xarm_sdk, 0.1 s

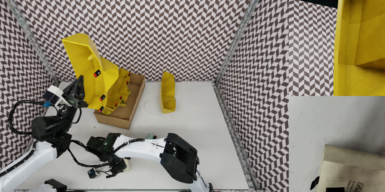R 129 73 71, 2 6 -100, 86 51 5, 13. L 298 165 468, 66 -39 65, -45 -89 -8, 3. Camera -117 -60 870, 64 1 -77, 0 -100 0
right.set_servo_cartesian([128.5, 73.3, 71.2, 177.3, -2.4, 120.8])
right.set_gripper_position(118)
left.set_servo_cartesian([297.9, 164.6, 468.3, -7.5, -49.3, 159.0])
left.set_gripper_position(26)

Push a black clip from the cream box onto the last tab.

right.set_servo_cartesian([137.0, 77.4, 134.1, 172.5, -10.0, 111.3])
right.set_gripper_position(0)
left.set_gripper_position(0)
